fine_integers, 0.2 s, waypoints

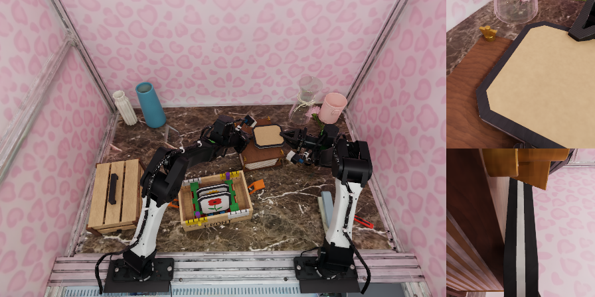R 495 -219 86, 34 94 0, 1 0 100, 12. L 482 -81 93, 46 -74 -48, -85 -52 -2, 3. Camera -136 20 940, 55 1 -83, -1 -100 -2
49462,-21858,8575,3594,20377,20369,1199,48245,-8061,9281,20473,-11661,12249,273

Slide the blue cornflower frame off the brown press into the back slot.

49559,-22488,11443,3504,20330,20350,0,47627,-6643,11395,20454,-11660,11955,252
